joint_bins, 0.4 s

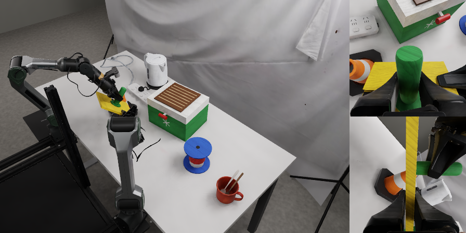R joints 32 104 -38 -27 -51 -40, 235 90 167, 33 92 -20, 62 -5 78, 10. L joints -22 69 -49 -9 43 -2, 266 160 208, 46 -31 -83, -33 -93 17, 28. Camera -230 -798 1037, 49 55 -68, 75 -67 0

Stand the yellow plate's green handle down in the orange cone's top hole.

128 128 128 128 128 128 0 128 128 128 128 128 128 41
